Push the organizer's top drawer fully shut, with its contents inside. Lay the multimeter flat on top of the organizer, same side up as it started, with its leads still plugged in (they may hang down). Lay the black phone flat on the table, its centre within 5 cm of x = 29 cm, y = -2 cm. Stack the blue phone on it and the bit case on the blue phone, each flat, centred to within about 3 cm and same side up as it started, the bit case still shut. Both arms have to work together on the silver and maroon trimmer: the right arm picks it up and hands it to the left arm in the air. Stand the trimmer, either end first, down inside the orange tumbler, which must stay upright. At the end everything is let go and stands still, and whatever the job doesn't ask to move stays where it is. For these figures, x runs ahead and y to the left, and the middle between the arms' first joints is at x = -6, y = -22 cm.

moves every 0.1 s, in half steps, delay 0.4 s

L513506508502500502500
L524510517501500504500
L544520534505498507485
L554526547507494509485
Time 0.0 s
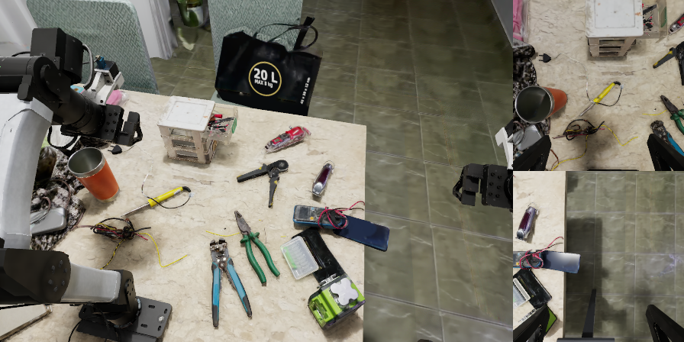C553 R602620321508589545598502480095 L427617358509588547598500480095

L555530556509490511492
L555530561510486513488
L552528565512484514488
L554526565514484514493
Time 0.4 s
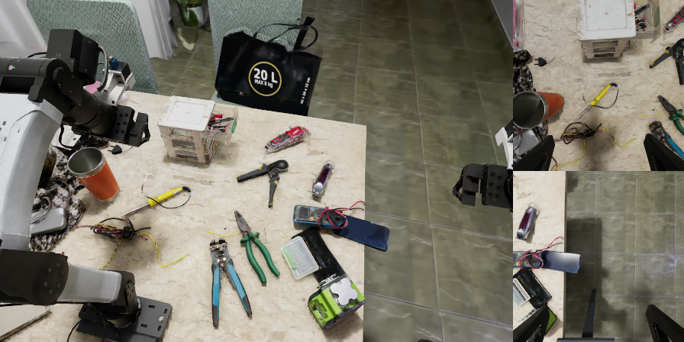C553 R602620321508589545598502480095 L435619361509588547597503476080

L532518550513486510500
L532518550513486510488
L538518551513486510488
L553524559513488512494
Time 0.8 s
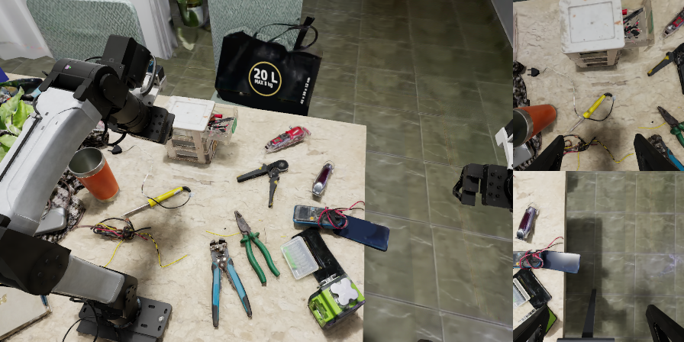C553 R602620321508589545598502480095 L446625368503587549597510476068

L544516548511490509500
L542508552515488510488
L543500556519488509488
L559504562519490510494
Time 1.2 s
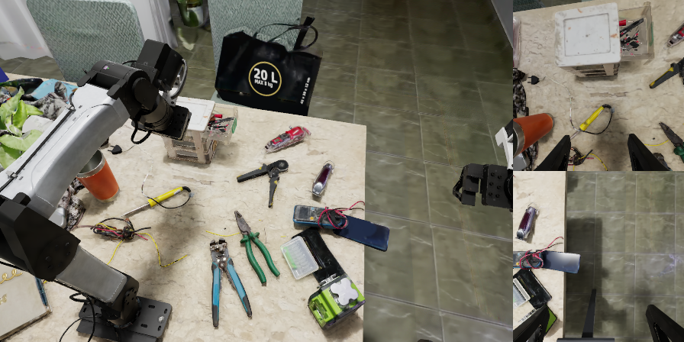C553 R602620321508589545598502480095 L454630374497586551596516479057

L542506548515490508500
L542508550513490510488
L542506550515488510488
L557508560517490512493
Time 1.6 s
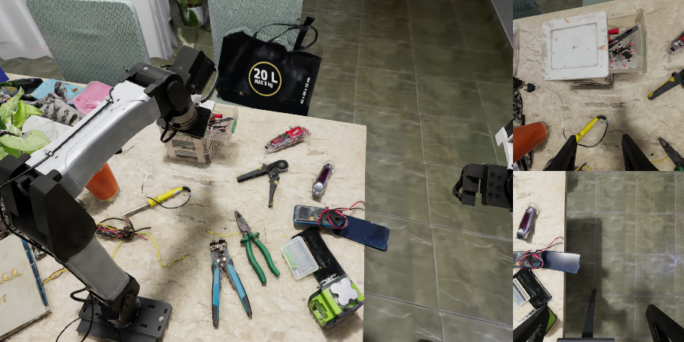C553 R602620321508589545598502480095 L462634381492584554596522481045

L543512544513492510500
L541514544511492511488
L542512546513490512488
L555512556514490514494
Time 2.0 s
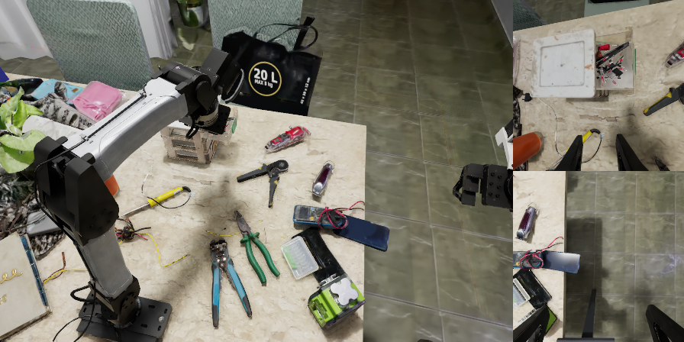C553 R602620321508589545598502480095 L471637388487581557595527483034

L540516535510492513500
L534524533508492515484
L532524536508490517484
L546524550512490518493
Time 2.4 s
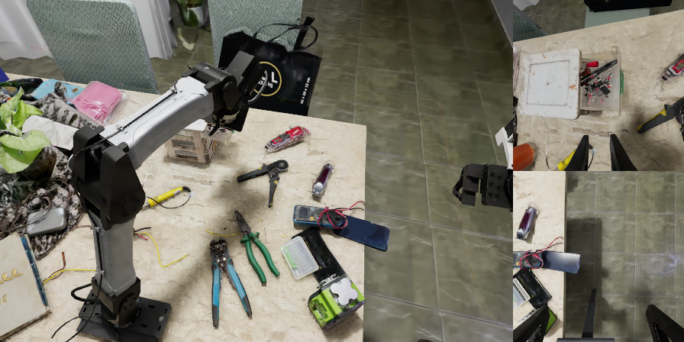C553 R602620321508589545598502480095 L481640395484578561594531486022

L532526532508492515500
L517548522504492517500
L505558521504492517500
L510564534506492515500
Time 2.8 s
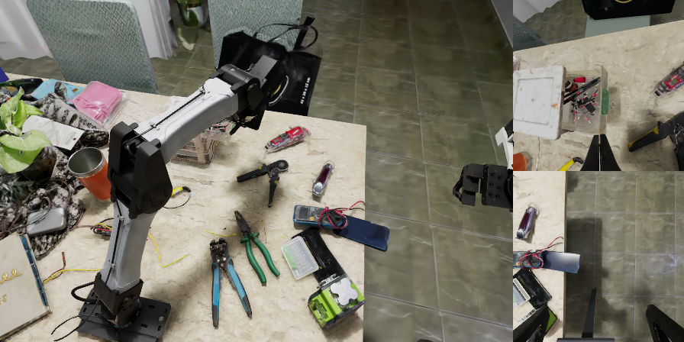C553 R602620321508589545598502480095 L489643402479574564593536489003

L488572533507494511500
L466572528507494507500
L463544519507496505500
L455496524512496500500
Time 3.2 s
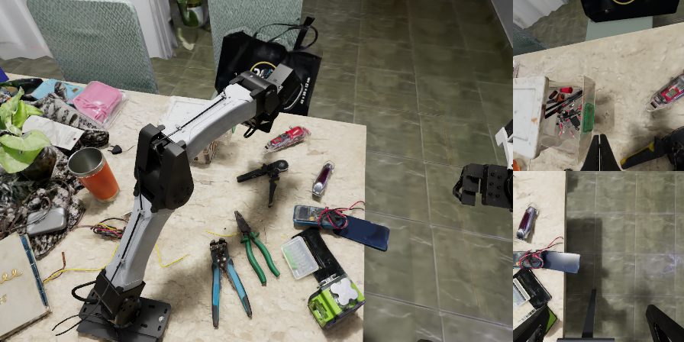C553 R602620321508589545598502480095 L493652405474573563590541490003

L451450534519496492500
L440442531519498494500
L434448528515498496500
L455460522512500498500
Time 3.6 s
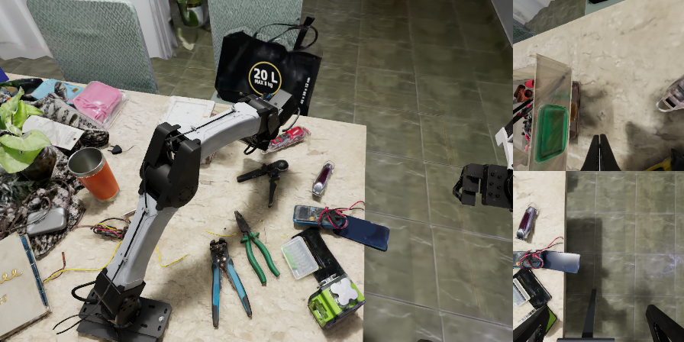C553 R602620321508589545598502480095 L489669406469574560588546488003

L457468519508500497500
L459472517508500499500
L458472513506500499500
L466470512506500499500
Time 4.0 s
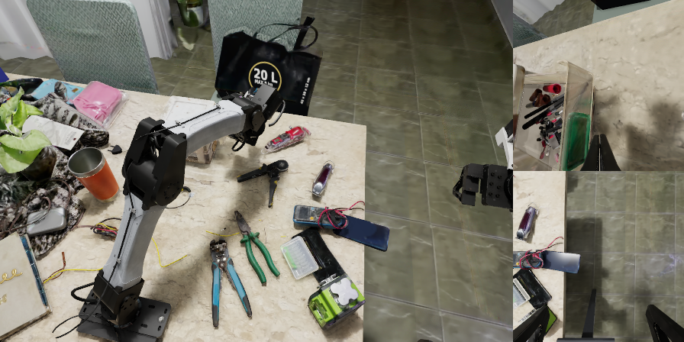C553 R602620321508589545598502480095 L480665409470572563589545491003

L470470512506500497500
L474470511508500497500
L473470509508500497500
L471470508506498497500
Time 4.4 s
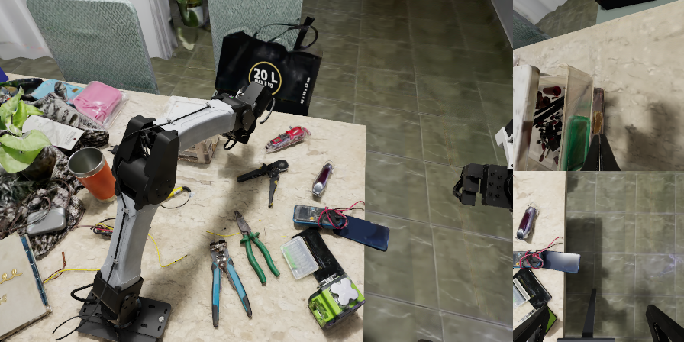C553 R602620321508589545598502480095 L476665410470572563589545491003

L470470510506498499500
L470470510506498499500
L475470507506498499500
L481470506506498499500
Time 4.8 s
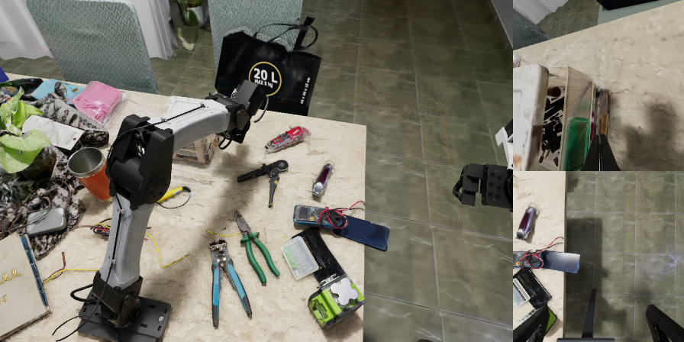C553 R602620321508589545598502480095 L473665411471571563589545491003

L485470504506498499500
L487472504506498499500
L487470504506498497500
L487470504506498497500
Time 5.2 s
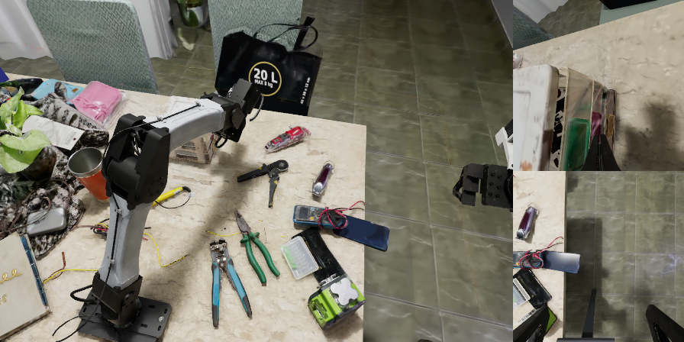C553 R602620321508589545598502480095 L471665412470572563589545491003

L490474503506498499500
L492482503
L496496501
L498506500
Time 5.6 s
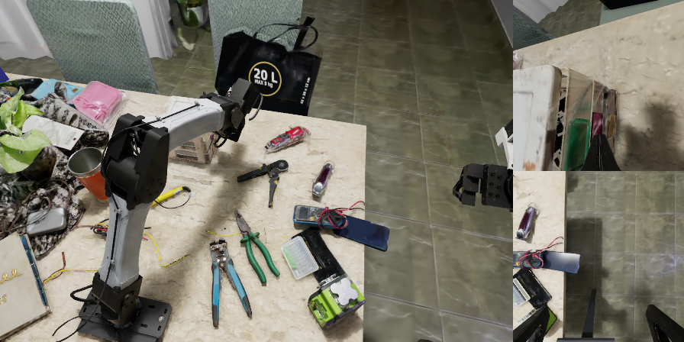C553 R602620321508589545598502480095 L470664412471571564589545491003

L496508499
L498506500
L498506500
L498506500
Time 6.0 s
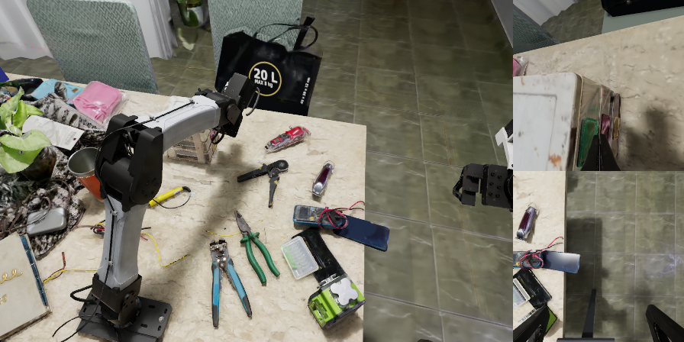C553 R602620321508589545598502480095 L470660412471570565590543493003

L498506500
L498506500
L500506498
L500508498
L500508498
L500508498
L500506498
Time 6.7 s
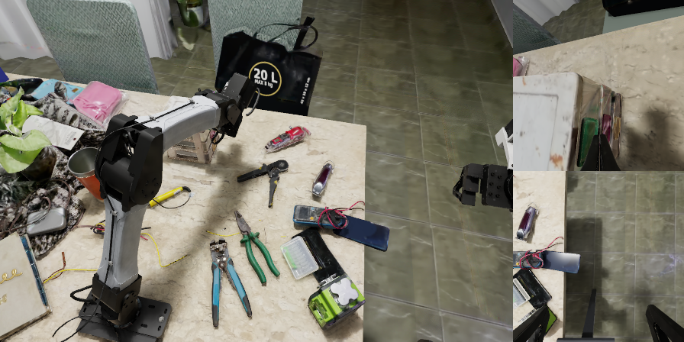C553 R602620321508589545598502480095 L469660412471570566589544493003

L500508498
L500508498
L500506498
L500506500
L500506500
L517506496
L533506492498502500500
L557506479496508499500
L580500470495516495500
L587492467495518491500
L584492460491528489513
L577498453486536486513
L574504443480544485514
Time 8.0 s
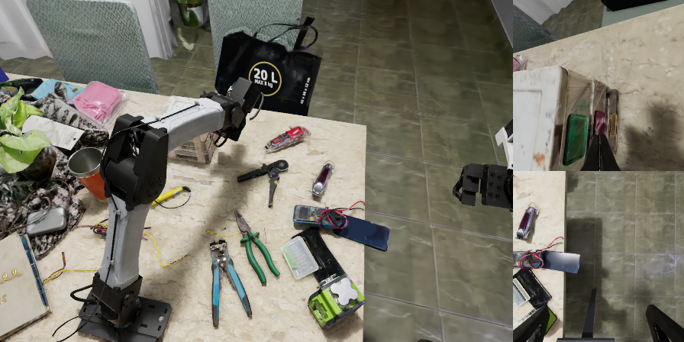C553 R602620321508589545598502480095 L474664410470571564588547489003

L579496436478550483507
L589474437483554478511
L593464437485556476508
L593466435485556476511
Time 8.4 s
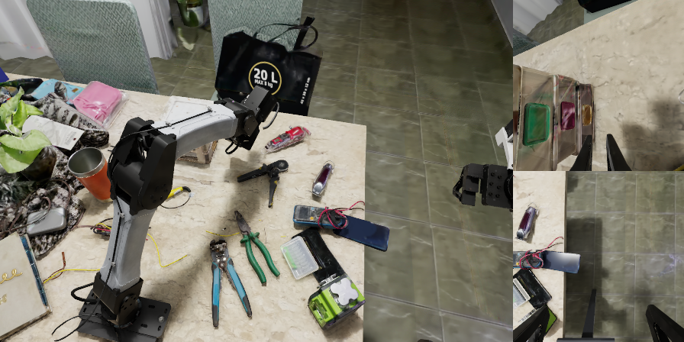C553 R602620321508589545598502480095 L483668402478576561585546473019

L593472435483556476507
L592476431481556477511
L592478429479556477508
L590476427479558477512
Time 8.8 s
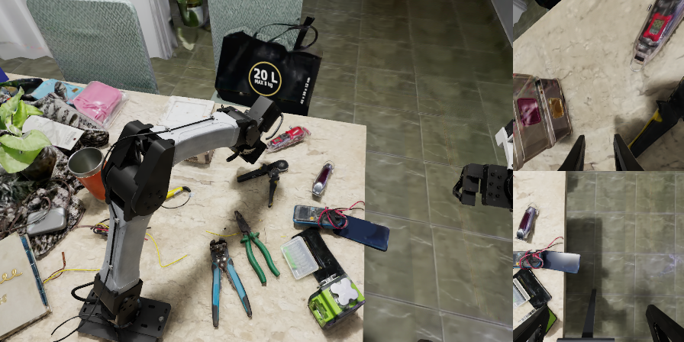C553 R602620321508589545598502480095 L492670393495584555577538449033

L589474423479558477508
L585474418478558479511
L583476416477558479507
L586476414477558479511
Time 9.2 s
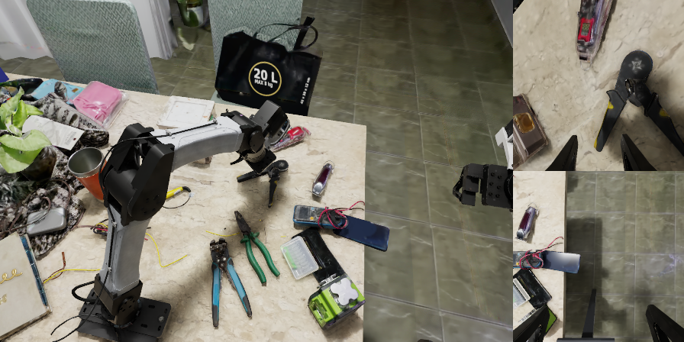C553 R602620321508589545598502480095 L503672384511589544564527428047

L585476416475558479508
L589476419475558479511
L589484419472558480507
L584496414470558484511
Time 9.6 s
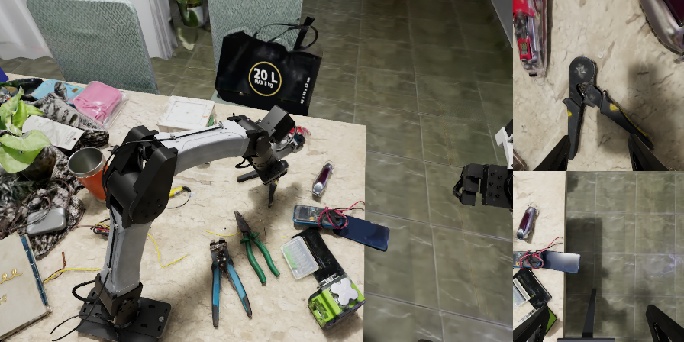C553 R602620321508589545598502480095 L512674373524592530545516412061

L578502411470556486508
L558496427475544487505
L553490432478540485508
L548486438478536485507
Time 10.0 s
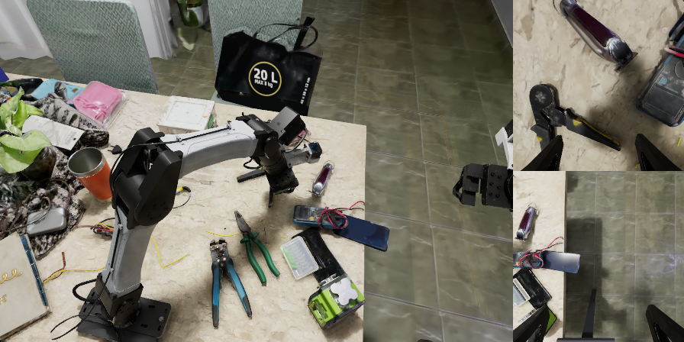C553 R602620321508589545598502480095 L522673365534593514523506403075

L552484444480534485500
L547486446480530485500
L541486447481528488506
L534486452481524488506
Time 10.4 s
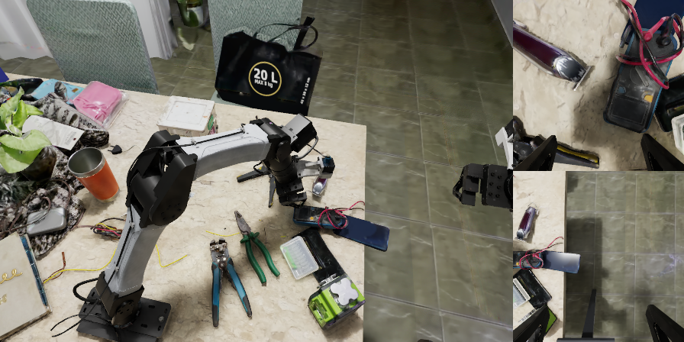C553 R602620321508589545598502480095 L528675357537593499505497400086

L534484456483522488500
L531484460483520488500
L531482460483518488500
L531482460483518488500
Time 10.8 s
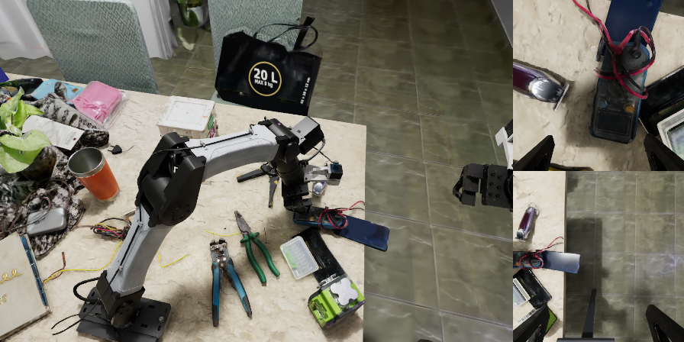C553 R602620321508589545598502480095 L533676353538592491494493400091

L529482461485516490500
L524482467487512490500
L522482471487510490500
L518482472487508490500
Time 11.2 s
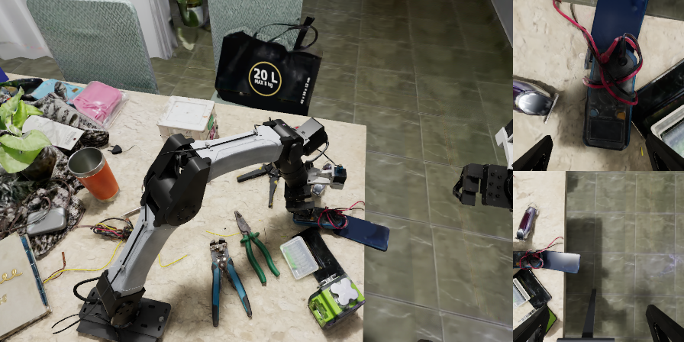C553 R602620321508589545598502480095 L535677351538591486488490401091

L519482474487508490500
L519480476489506491500
L517482478489506491500
L510488481491504493500
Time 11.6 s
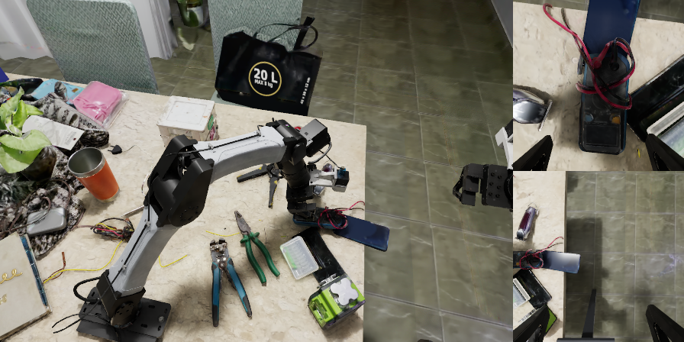C553 R602620321508589545598502480095 L535677349537591484486489402091

L506494489495502495500
L502496496
hold
hold
